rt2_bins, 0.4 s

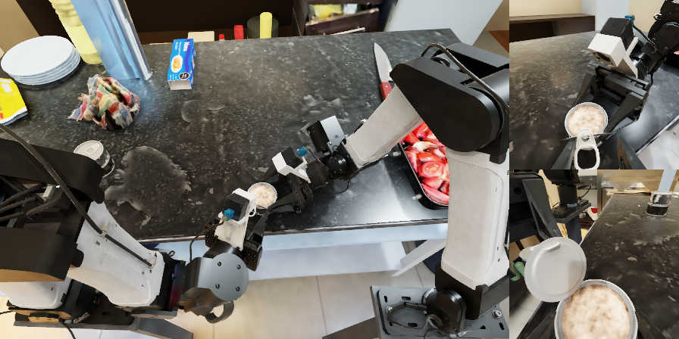R 215 -9 24, -35 91 -23, 93 35 -4, 64. L 154 11 71, 87 -42 -24, -44 -90 1, 40. Camera -80 -1 562, 56 3 -83, 3 -100 -1

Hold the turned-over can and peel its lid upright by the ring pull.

0 127 129 129 128 128 129 193 116 132 133 142 149 129 131
